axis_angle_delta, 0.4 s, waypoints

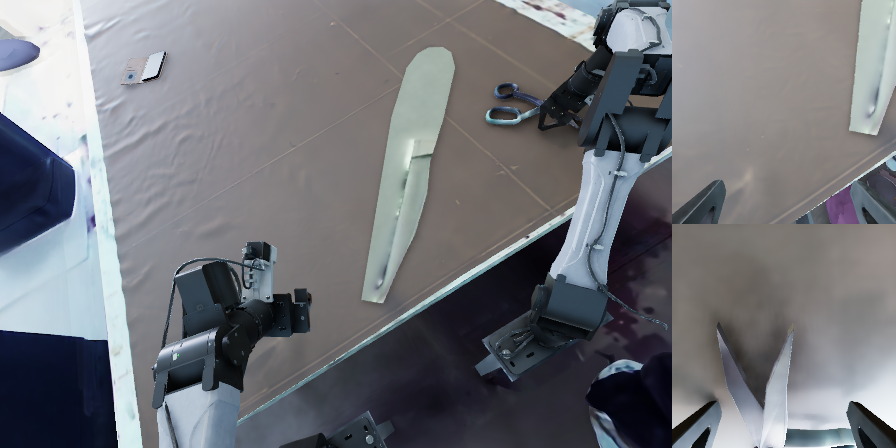R 360 -591 22, 23 13 -96, -24 97 7, 92. L 252 149 162, 44 -27 -86, -52 -85 1, 92. Camera 0 11 705, 52 -2 -85, -45 -86 -25

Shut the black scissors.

right position: 0.7 -0.9 -0.2; rotation: -0.87 -0.48 0.13 3.7
left gripper: 9.2
